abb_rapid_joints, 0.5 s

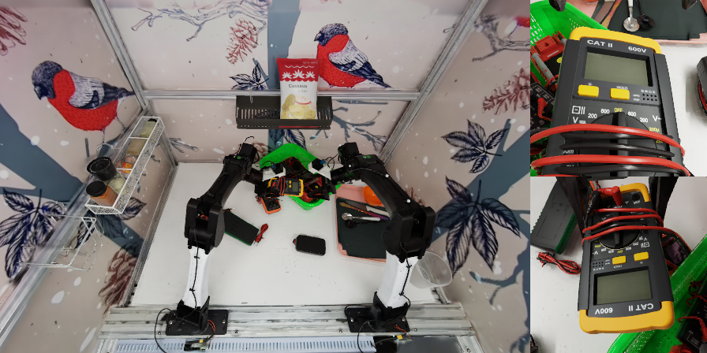R joints 10 116 110 -62 -50 -64, 425 -103 214, 8 80 -59, 99 -10 0, 89. L joints -18 128 120 -58 52 66, 440 26 182, -2 -81 -59, -100 6 -6, 66. Camera -91 91 887, 64 -2 -77, -1 -100 1
T_ROB_R: MoveAbsJ [10.4,116.2,109.6,-61.8,-50.3,-64.3], vmax, fine, tool0;
T_ROB_R: g_MoveTo 88.7;
T_ROB_L: MoveAbsJ [-17.6,128.0,119.8,-58.4,51.8,66.4], vmax, fine, tool0;
T_ROB_L: g_MoveTo 66.4;

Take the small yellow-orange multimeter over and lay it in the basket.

T_ROB_R: MoveAbsJ [10.5,115.8,109.6,-62.8,-50.7,-63.6], vmax, fine, tool0;
T_ROB_R: g_MoveTo 89.4;
T_ROB_L: MoveAbsJ [-17.6,130.3,120.4,-61.7,54.7,67.6], vmax, fine, tool0;
T_ROB_L: g_MoveTo 25.7;
